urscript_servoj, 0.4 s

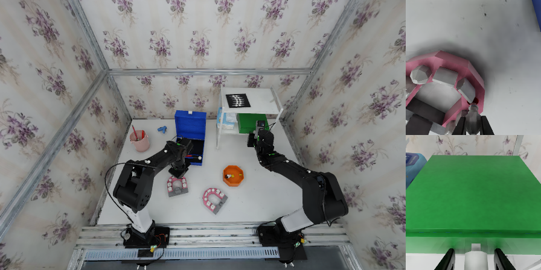R joints 14 89 50 17 16 6, 458 -236 187, 93 -5 -36, -6 -100 1, 40. L joints -26 102 70 -58 0 -80, 278 165 56, 0 0 -100, 80 -60 0, 14. Camera -119 65 882, 63 -2 -77, -1 -100 1
servoj([0.2419, 1.5592, 0.8752, 0.2950, 0.2780, 0.1042]) # right
rq_move(145) # right
servoj([-0.4606, 1.7751, 1.2140, -1.0121, 0.0001, -1.3899]) # left
rq_move(216) # left

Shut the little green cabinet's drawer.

servoj([0.2569, 1.4950, 0.8433, 0.2518, 0.2926, 0.1097]) # right
rq_move(233) # left
